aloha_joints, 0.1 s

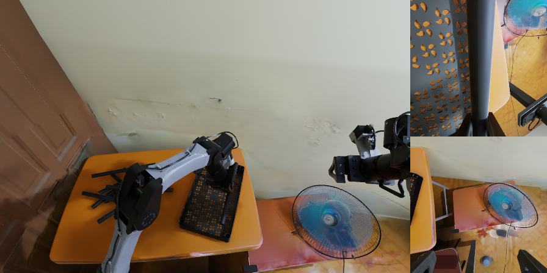R joints -12 77 100 -83 -5 -11, 283 -353 310, 49 -1 -87, 0 -100 1, 92. L joints -38 123 107 -61 24 -28, 324 -31 100, -10 -44 -89, -20 -87 45, 16. Camera -85 34 819, 68 4 -73, 6 -100 0
[-0.667, 2.138, 1.863, -1.063, 0.424, -0.497, 0.18, -0.218, 1.345, 1.743, -1.452, -0.088, -0.194, 1.00]

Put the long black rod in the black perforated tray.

[-0.673, 2.200, 1.838, -0.966, 0.460, -0.513, 0.00, -0.218, 1.345, 1.743, -1.452, -0.088, -0.194, 1.00]
